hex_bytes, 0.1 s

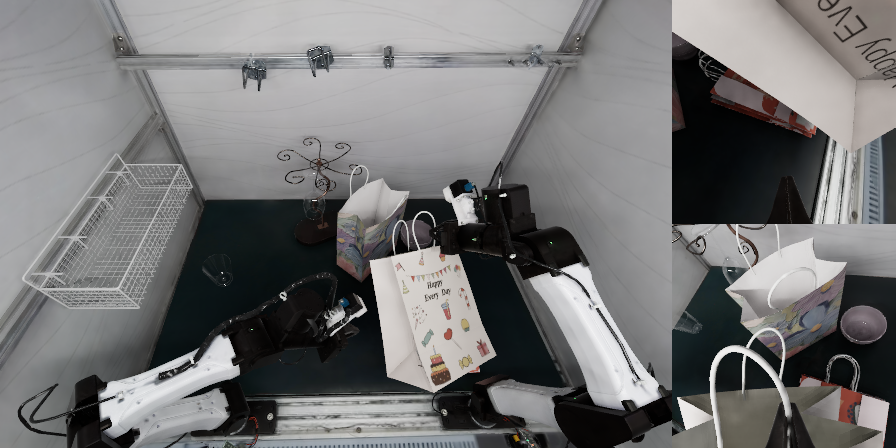R 230 534 432, -45 64 62, 89 27 36, 3. L 43 672 257, 79 56 24, 35 -9 -93, 0. Camera 890, 0 76 65, 100 -1 0

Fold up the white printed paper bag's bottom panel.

7F78378367CF7C380FFFF7CD8578378057C5813FED
